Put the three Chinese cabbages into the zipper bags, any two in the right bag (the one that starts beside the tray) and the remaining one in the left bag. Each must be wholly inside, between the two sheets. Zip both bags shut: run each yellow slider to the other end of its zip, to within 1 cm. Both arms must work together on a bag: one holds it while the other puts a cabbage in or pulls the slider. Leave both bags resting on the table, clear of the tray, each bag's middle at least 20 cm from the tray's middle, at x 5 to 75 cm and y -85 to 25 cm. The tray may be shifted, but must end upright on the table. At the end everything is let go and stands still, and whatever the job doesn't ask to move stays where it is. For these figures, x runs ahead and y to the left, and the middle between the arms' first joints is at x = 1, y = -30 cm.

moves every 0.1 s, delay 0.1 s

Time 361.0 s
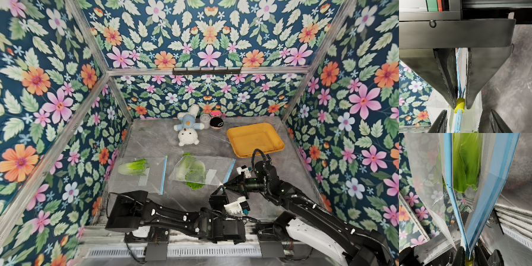C550 R525674320410541513533585460011 L524675316526532591531586461043

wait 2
R500502500
R500502500
L499498500500500500460
R500502500 L498496500500500500460
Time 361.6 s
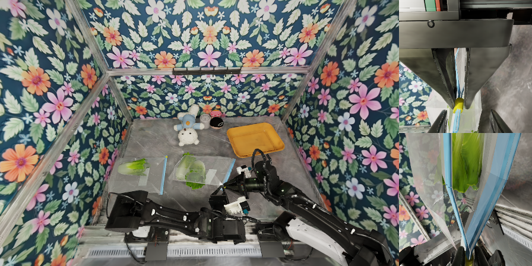C550 R525674319410542513534585460009 L524674316525530592532587463013

L499496500499501500477
R500498501500501501493 L499495500
R500499501500501501493 L500495500
R500499500499501501493 L500496499
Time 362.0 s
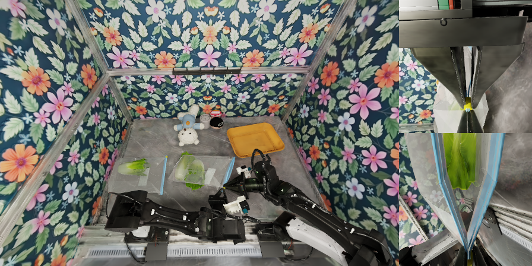C550 R525674320410542513534585460007 L524674317525530592532587463002

R502502506 L501497498
R504505512 L501497498
R507508522 L501497498
R510511530 L501497498
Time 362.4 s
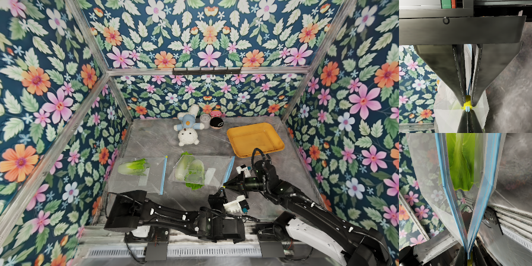C550 R526675322409541512533585460007 L523674317524531592531587463002

R512513536 L502497498
R513514539 L502496497
R510511528 L504496497
R510513529 L505497496499502497499
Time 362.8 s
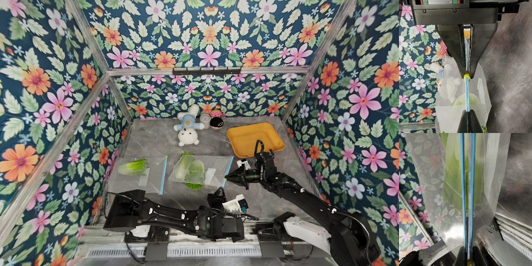C550 R529678333409539511532586459007 L522674318524532592530588462002

R511514532 L506497496499502497499
R509513528 L506497496499502497499
R510514530 L507497495499502497499
R512516533500501497493 L508497495499502496499
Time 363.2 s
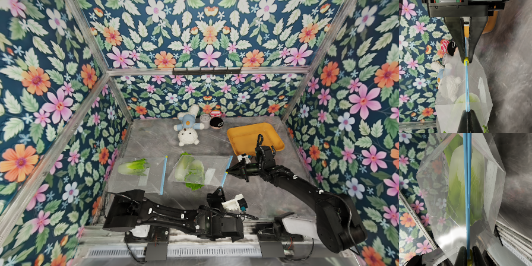C550 R531680341408538511531586460007 L521674318523532592529588463002

R510515528500501497493 L508497495499502496499
R511518530499502496493 L509497494498502495499
R512519532498502496493 L510497494498503495499
R511518527498502496493 L510497494498503495499
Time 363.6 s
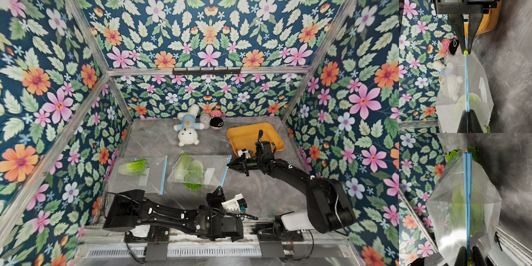C550 R533682351408537511530587462007 L521673318522531593529589464002

R512520527497502495493 L511498494498503495499
R512520524497502495494 L511498493497503495499
R512521525496502495494 L511498493497503495499
R511521522496502495494 L510498493497503495499
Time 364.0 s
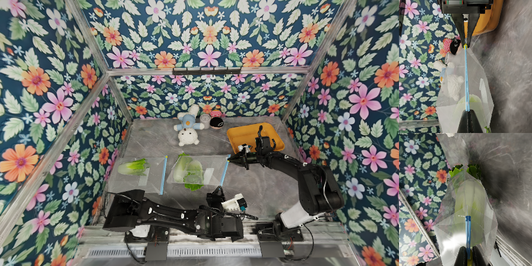C550 R536685361408536512530588463007 L521673318522530593529589464002

R509519517496502495494 L510498493497503495499
R508518513495501495494 L510498493497503495499
R507517508495501496494 L510499494497503496499
R506516506495501496494 L508499495498503497499
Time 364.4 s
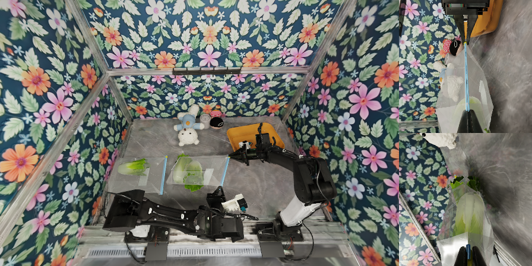C550 R538687367408537513531588463007 L522673318523530592531588464002

R506516505495501496494 L507499497498502497499
R506515507495501496494 L505499498498502498499
R507515509496502496494 L504500498
R508514511496503496494 L502500498
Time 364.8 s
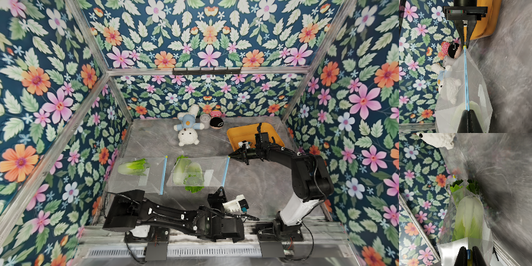C550 R538688367407537510531587462007 L523673317525531592531587462002

R508512512497504496494
R509511512497504495494
R509510512498504495494
R509510512498505495494
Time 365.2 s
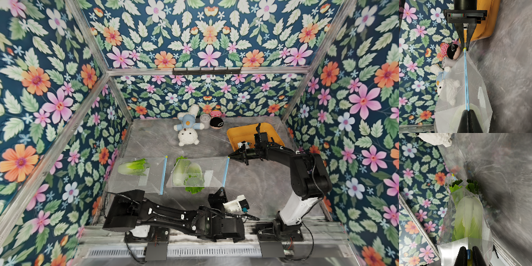C550 R537689367407536508531587462007 L523673317526531592531587462002

R509510512498505495494
R509510512499505495494
R509510512499505495494
R509510512499505495494
R509510512499505495494
R509510512499505495538
R509510512499505495538
